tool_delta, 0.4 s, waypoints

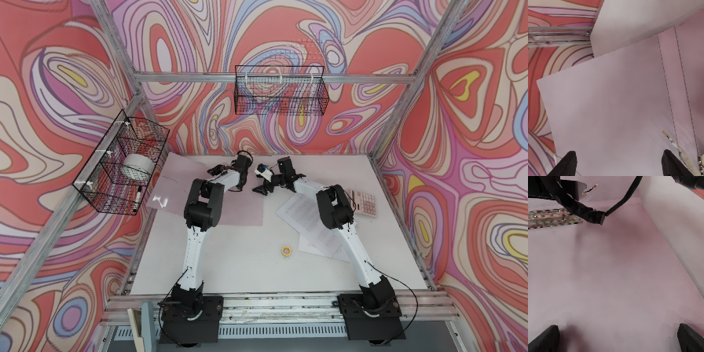R -30 856 651, -89 42 18, 20 0 98, 88. L -237 799 644, -79 43 43, 38 90 -20, 64. Camera 873, 1 78 63, 100 -1 0

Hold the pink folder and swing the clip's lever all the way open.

R485500501498494505501 L520507514497501501501
